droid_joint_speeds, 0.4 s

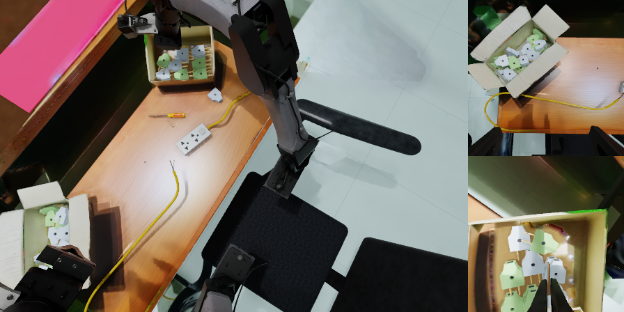R joints -13 122 110 -58 -7 -50, 487 -287 110, 34 5 -94, 58 -80 17, 5. L joints 12 76 99 -84 7 11, 273 241 306, 48 -1 -88, -2 -100 0, 92. Camera 87 -2 698, 11 -17 -98, -86 -52 0

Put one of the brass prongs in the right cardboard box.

[-0.05, 0.32, 0.14, 0.16, 0.08, 0.25, 0.98, 0.00, 0.00, 0.00, 0.00, 0.00, 0.00, 0.00]
